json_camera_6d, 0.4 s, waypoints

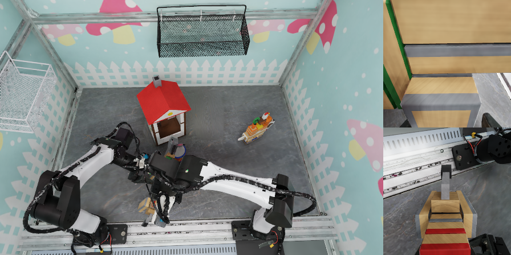R -113 245 771, -46 61 64, -88 -40 -26, 31. L -145 187 901, 78 49 39, -21 79 -58, 62. Camera 986, 2 -51 -86
{"right": {"position": [-0.113, 0.245, 0.771], "rotation": [-0.097, 0.684, -0.723, -0.880, -0.398, -0.258], "gripper": 0.031}, "left": {"position": [-0.145, 0.187, 0.901], "rotation": [0.589, -0.368, -0.719, -0.214, 0.787, -0.579], "gripper": 0.062}}

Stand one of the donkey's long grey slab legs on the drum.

{"right": {"position": [-0.113, 0.245, 0.771], "rotation": [-0.097, 0.684, -0.723, -0.880, -0.398, -0.258], "gripper": 0.000}, "left": {"position": [-0.138, 0.186, 0.904], "rotation": [0.585, -0.369, -0.722, -0.205, 0.795, -0.571], "gripper": 0.062}}
